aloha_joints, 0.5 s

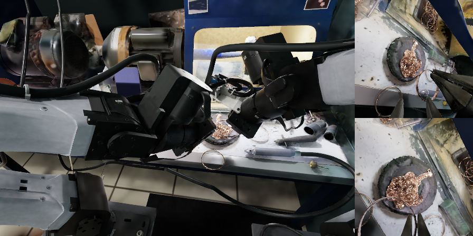R joints 27 73 35 -17 -4 -36, 271 -55 78, 47 33 -82, 83 -48 29, 5. L joints -53 58 23 -8 -19 -76, 216 15 104, 68 -36 -64, 25 -70 67, 26. Camera -77 -1 430, 69 18 -70, 17 -98 -9
[-0.924, 1.005, 0.397, -0.140, -0.328, -1.326, 0.28, 0.475, 1.282, 0.613, -0.298, -0.068, -0.623, 0.06]

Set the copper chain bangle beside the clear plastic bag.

[-0.932, 1.011, 0.401, -0.140, -0.350, -1.337, 0.27, 0.476, 1.276, 0.621, -0.294, -0.103, -0.618, 0.03]
